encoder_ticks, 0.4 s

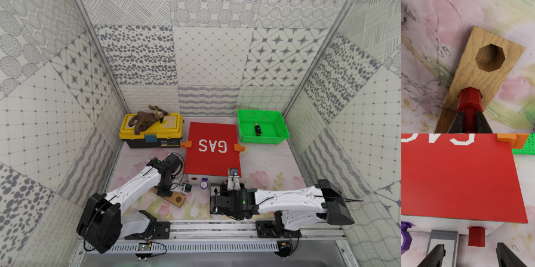R joints 83 80 54 -54 53 77, 165 -74 149, 79 0 -61, 1 -100 1, 58. L joints -29 70 45 -64 -1 69, 158 219 74, 1 -1 -100, -99 14 -1, 15. Camera -132 80 886, 63 -2 -77, -1 -100 2
2994,2964,2659,1438,2648,2927,58,1716,2846,2556,1325,2036,2828,15

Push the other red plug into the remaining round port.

2987,2841,2632,1634,2712,2595,58,1741,2865,2780,1157,2102,2779,0
